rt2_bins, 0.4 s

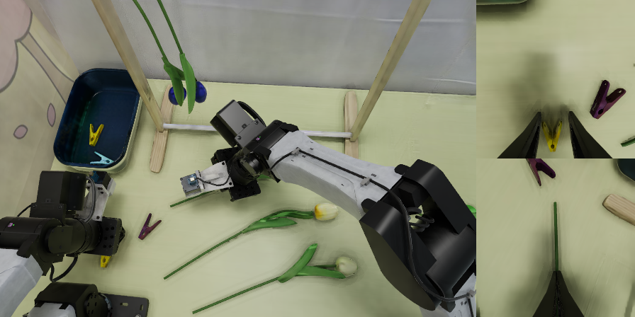R 266 101 15, -12 50 -86, 90 42 12, 3. L 150 309 20, 20 -3 -98, -3 -100 3, 41. Camera 60 -2 715, 36 9 -93, 10 -99 -6

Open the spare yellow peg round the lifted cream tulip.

0 129 129 131 128 128 128 255 122 131 129 133 135 130 143
